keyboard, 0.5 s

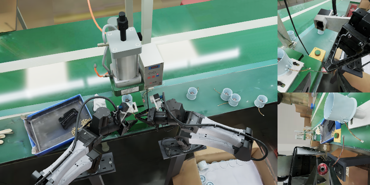R -1 1023 589, -93 29 22, 32 94 13, 18. L -30 1024 584, 78 35 51, 57 -7 -82, 43. Camera 1215, 0 82 58, 100 0 0

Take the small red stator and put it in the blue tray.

R> x18 L> x1
